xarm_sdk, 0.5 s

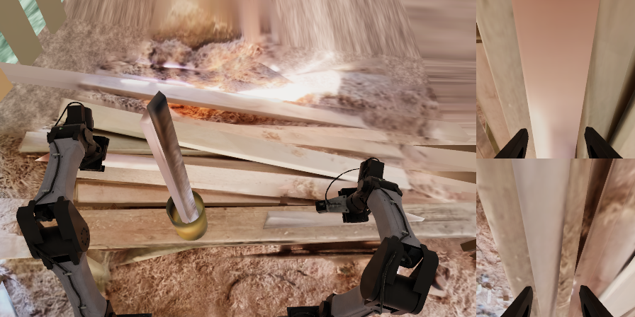R 310 -405 70, 12 -6 -99, 99 1 12, 50. L 488 380 109, 27 8 -96, 96 -9 27, 60. Camera 8 5 979, 48 -7 -88, -4 -100 6
right.set_servo_cartesian([310.5, -405.0, 70.4, 172.9, 3.4, 90.3])
right.set_gripper_position(459)
left.set_servo_cartesian([488.4, 380.5, 109.3, 164.5, -6.0, 86.6])
left.set_gripper_position(551)

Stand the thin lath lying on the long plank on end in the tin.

right.set_gripper_position(453)
left.set_servo_cartesian([492.6, 380.9, 98.1, 165.4, -5.5, 86.5])
left.set_gripper_position(548)
